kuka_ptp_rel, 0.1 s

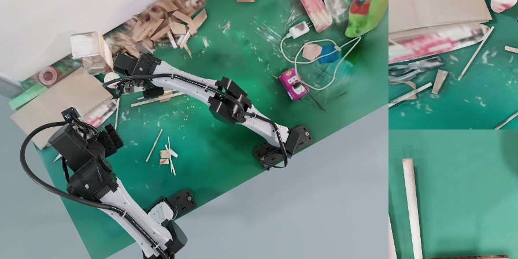R joints 38 143 130 -75 1 -37, 392 70 43, 5 2 -100, 97 -25 4, 2. L joints 12 78 99 -85 6 11, 276 273 301, 46 1 -89, 0 -100 -1, 92. Camera 87 71 1225, 9 -5 -99, -48 -88 0

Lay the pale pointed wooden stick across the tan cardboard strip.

R: PTP_REL {A1 0.05, A2 0.13, A3 0.05, A4 -0.03, A5 0.17, A6 0.05}
R: GRIP(0.0)
